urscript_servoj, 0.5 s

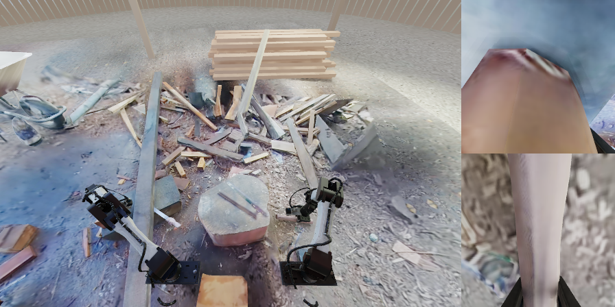R joints -24 172 96 -23 -10 -111, 335 -393 -12, -8 22 -97, 99 -7 -10, 30. L joints 54 169 138 -54 -12 113, 289 729 152, -12 19 -97, -85 -52 1, 81. Camera -107 22 1157, 66 2 -75, 1 -100 -2
servoj([-0.4273, 3.0056, 1.6700, -0.4093, -0.1671, -1.9375]) # right
rq_move(172) # right
servoj([0.9449, 2.9479, 2.4114, -0.9510, -0.2117, 1.9750]) # left
rq_move(35) # left

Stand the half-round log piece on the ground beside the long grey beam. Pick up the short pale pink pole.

servoj([-0.4268, 2.6507, 1.4748, -0.5074, -0.1614, -1.8775]) # right
rq_move(255) # right
servoj([0.9642, 2.7202, 2.1634, -0.9410, -0.2401, 1.7760]) # left
rq_move(94) # left
